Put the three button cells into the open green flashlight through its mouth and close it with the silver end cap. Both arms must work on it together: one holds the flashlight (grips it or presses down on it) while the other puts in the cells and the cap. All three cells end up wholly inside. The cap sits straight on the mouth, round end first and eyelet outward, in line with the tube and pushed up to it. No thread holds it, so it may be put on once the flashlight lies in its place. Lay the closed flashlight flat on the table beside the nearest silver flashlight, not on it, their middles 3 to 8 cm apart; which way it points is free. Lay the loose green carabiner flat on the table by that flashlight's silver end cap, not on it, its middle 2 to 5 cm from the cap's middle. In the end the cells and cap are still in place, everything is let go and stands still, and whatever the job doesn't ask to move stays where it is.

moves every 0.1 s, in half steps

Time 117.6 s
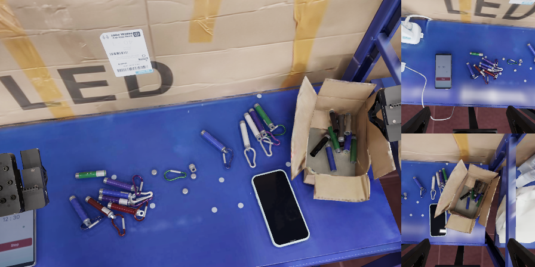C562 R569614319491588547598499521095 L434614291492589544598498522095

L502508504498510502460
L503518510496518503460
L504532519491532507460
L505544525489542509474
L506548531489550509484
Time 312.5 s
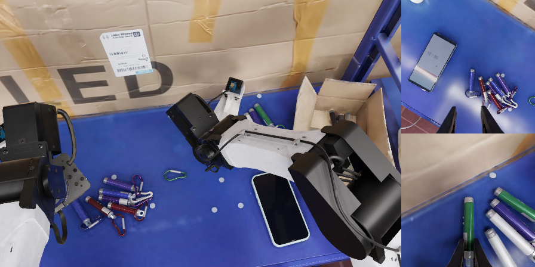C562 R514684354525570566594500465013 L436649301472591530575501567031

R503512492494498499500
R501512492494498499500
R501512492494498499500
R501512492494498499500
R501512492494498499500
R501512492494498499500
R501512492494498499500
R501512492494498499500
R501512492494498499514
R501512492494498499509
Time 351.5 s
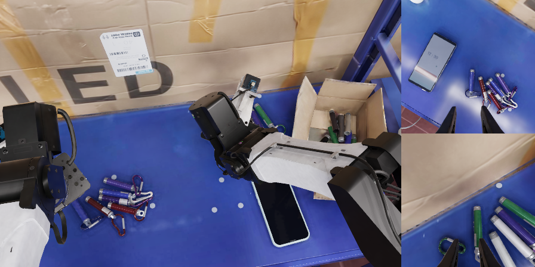C562 R513676355505565576593525473026 L436649301472591530575501567032

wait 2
R500504498
R500504498
R500504498
R500504498
R500504498
R500506498
R502506498
R502504498
R502504498
R502504498
R502504498
R502504498
R502504498
R502504498
R502504498
R502504498
R502504498
R502504498
R502504498
R502502498
hold
R502506496496500498500
R505508493
R507510491495500495500
R509512489493498493500
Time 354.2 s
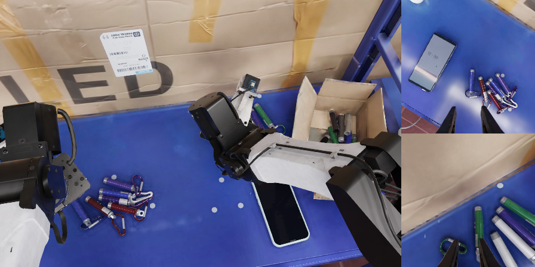C562 R513676355505564576593525473026 L436649301472591530575501567032

R509510489493498493500
R507510491495498495500
R507508493495500495500
R505506493
R505504495
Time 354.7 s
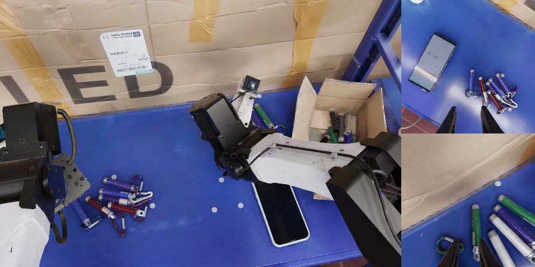C562 R513677354506565575593524472026 L436649301472591530575501567032

R503504494
R502502496
R502502496
R502502496
R502502496
R502502496
hold
R502502496
R502502496
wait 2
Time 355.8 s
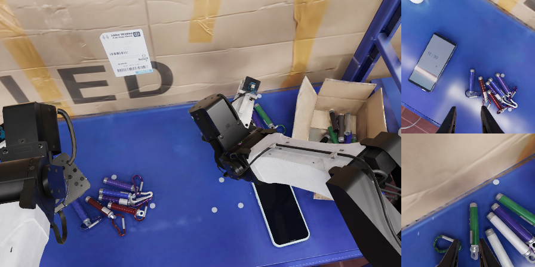C562 R514678353507566574593522472026 L436649301472591530575501567032

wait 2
R498496502
R498496502
R498496504
R498496504
R498496502
R498496504
R498496504
R498498504
R498500504
R498504504
R498508504
R498514504500498500500
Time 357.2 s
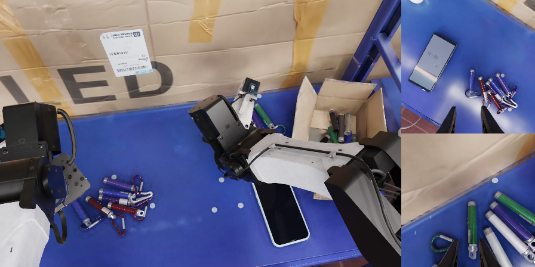C562 R514679353507567574594521472026 L436649301472591530575501567032

R498516502498498500500
R498512502
R498512502
R498514502498500500500
R498516502
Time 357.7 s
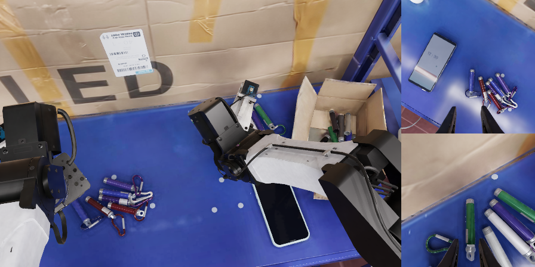C562 R514682353508568573594519472026 L436649301472591530575501567032

R500518500498498498500
R498514502
R498512502500500500500
R500514502498500500500
R500514500
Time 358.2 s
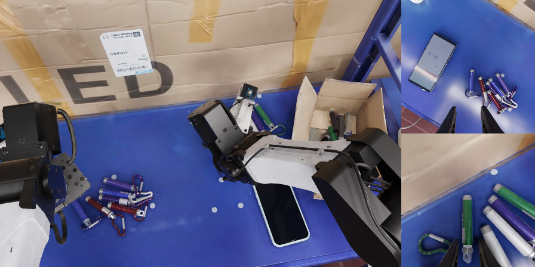C562 R515684353509569572594518471026 L436649301472591530575501567032

R500500500
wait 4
R500502502
R498504502
R498504502
R496504503
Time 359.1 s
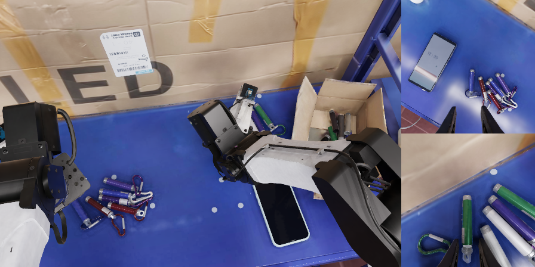C562 R515684352509569572594517471026 L436649301472591530575501567032

R496506503
R496506503
R498506504
R498506502
R498506502
R498506502
R498506502
R498506502
R498506502
R496506502
R496506502
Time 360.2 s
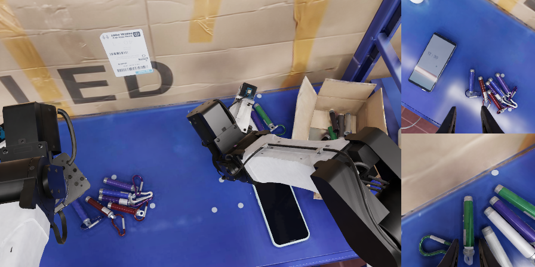C562 R514684353509569572594518471026 L436649301472591530575501567032

R498506500
R498506498
R498506498
R498506498
R500506498500500500495
R498506498500500500495
R500506498500500500495
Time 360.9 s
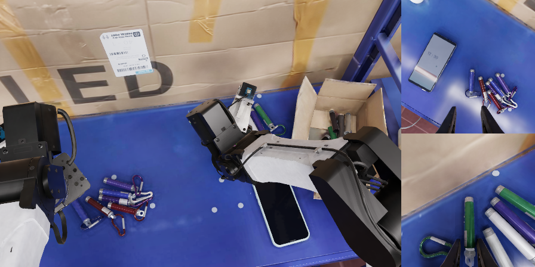C562 R514684353509568572594518471021 L436649301472591530575501567032

R500506496498500500495
R500504496498500500495
R500504496498498500495
R500504496498498500495
R500504496498498500495
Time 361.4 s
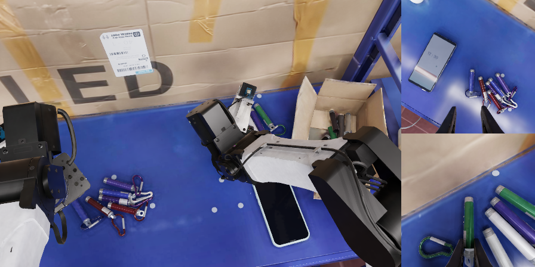C562 R514684353509568572594518471014 L436649301472591530575501567032

R500504496498500500495
R500504496498500500495
R500504496498500500495
R500504496498500500508
R500504496
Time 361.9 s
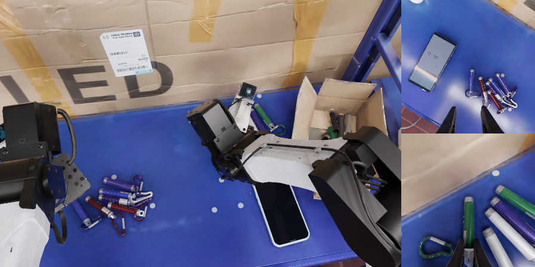C562 R514684353509568572594518471014 L436649301472591530575501567032

R500504496
R500504496
R500504496
R500504496
R500504496
R500504496
R500504496
R500504496
R500504496
R500502498
R500504496
R500504498
R500504496
R500504496
R500504498
R500504496
R500504496
R500504498
R500504498
R500504496
R500504498
hold
R500504498
R500502498498498500490
R500504496
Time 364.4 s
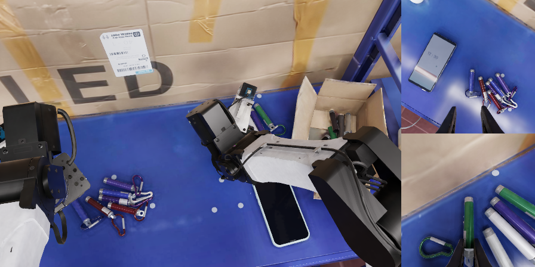C562 R514684353509568572594518471013 L436649301472591530575501567032

R500504498
R500504498
R500504496
R498494498500498500490
R498486500502498502490
R496470502505498505490
R493454505507498507490
R496442503507498507490
R496430502507498507490
R495426505508500499490
R492424513509502491490
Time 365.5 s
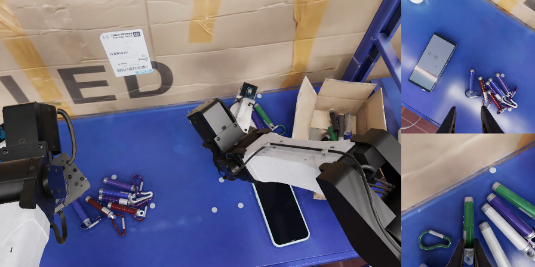C562 R514683351510571569595515471013 L436649301472591530575501567032

R492426519508502483490
R495432522507504475490
R506450519504504464490
R512470516501504458490
R519482510498504453490
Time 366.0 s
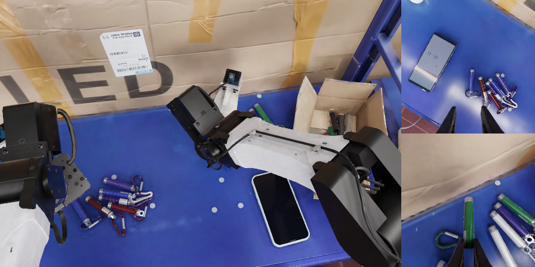C562 R511677353519571568596501472013 L436649301472591530575501567032

R519482510498504453490
R519476512501504458490
R516474514503504462490
R517478512505504472490
R515480512508504481490
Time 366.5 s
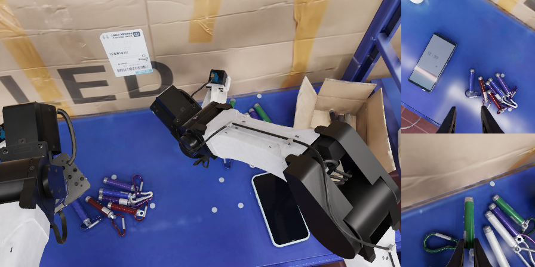C562 R512679353534570563594480472013 L436649301472591530575501567032

R513478512509502489490
R508472515513502493490
R504470517513502495490
R506470517513502495490
R504470517513502495490
R504470517513502495490
R504470519513502495490
R504470519515502496490
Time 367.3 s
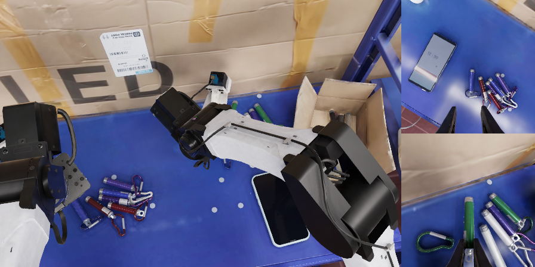C562 R513680352536570562593477473013 L436649301472591530575501567032

R504470519515502496490
R502470518515502496490
R502470518513502495490
R502472518512502497490
R502472518512502497490
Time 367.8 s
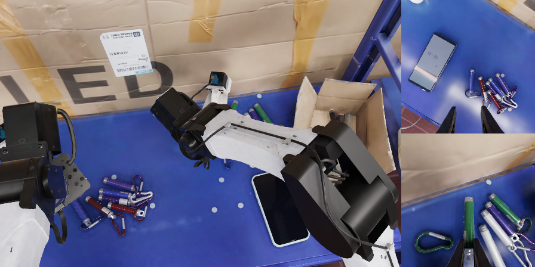C562 R513679352536570562593476472013 L436649301472591530575501567032

R502470518514502498490
R502470518514502498490
R502470518514502498490
R502470518514502498490
R502470518514502498490
R500474516512502497490
R498478514510500499490
R497482510506500501490
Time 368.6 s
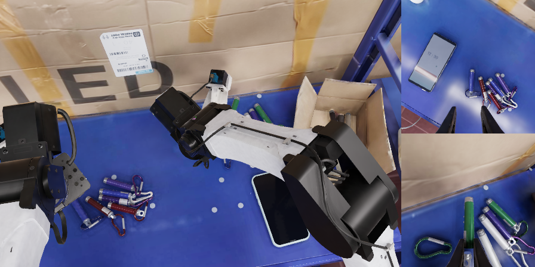C562 R514678354538566565593476471013 L436649301472591530575501567032

R497484508
R497486506
R497486506
R497486506
R496474500500500504490
R495462493495500505490
R490454481491492507490
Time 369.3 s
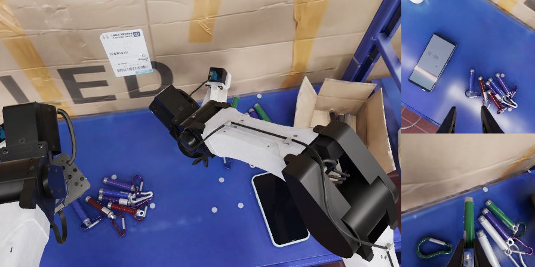C562 R513676354538566564592475471013 L436649301472591530575501567032

R486452466489482511490
R479458455488468513490
R474468449492456515490
R466480452494450515490
R459488457496446518490
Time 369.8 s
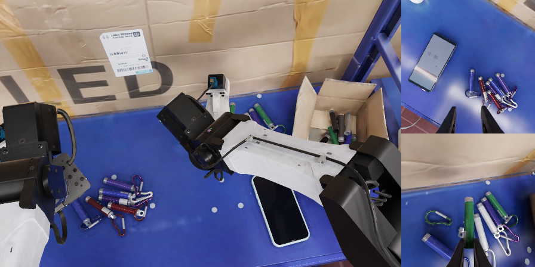C562 R512672345524571566597476491013 L436649301472591530575501567032

R452486464498444520490
R450482464499442522490
R448478466499442522490
R444478463501442522490
R441480457501440524490
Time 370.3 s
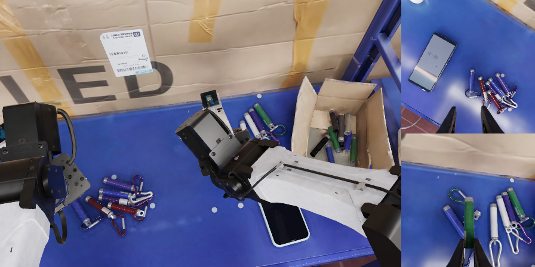C562 R508673337498575567596482522013 L436649301472591530575501567032

R442482449501440524490
R440482442501440524490
R437478440501440524490
R437478438501440526490
R439478436501440526490
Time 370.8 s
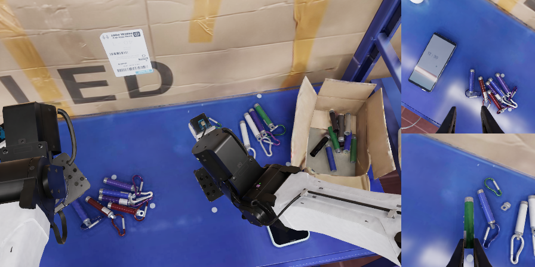C562 R502674326472575560585490552013 L436649301472591530575501567032

R451478454501454522490
R451478456501456522490
R453480458501458522490
R459482457502458520490
R464488463504468521490
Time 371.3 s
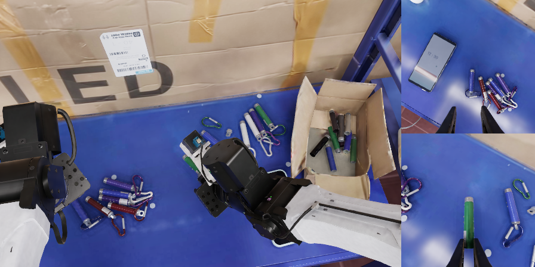C562 R498675319456574551573496569013 L436649301472591530575501567032

R469488474507476523490
R472490481509482523490
R473488487510486521490
R473486493510488521490
R474490495510490521490
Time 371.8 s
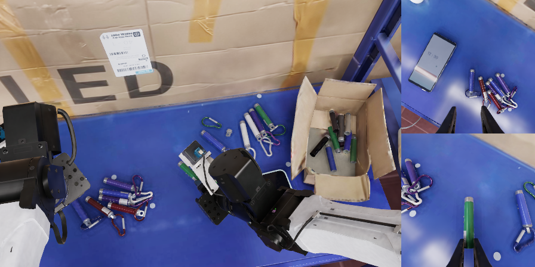C562 R496677317449569551569497572013 L436649301472591530575501567032

R479498493508490519490
R481500492504492517490
R481496492502492514490
R483490494503492512490
R483492492501492510490
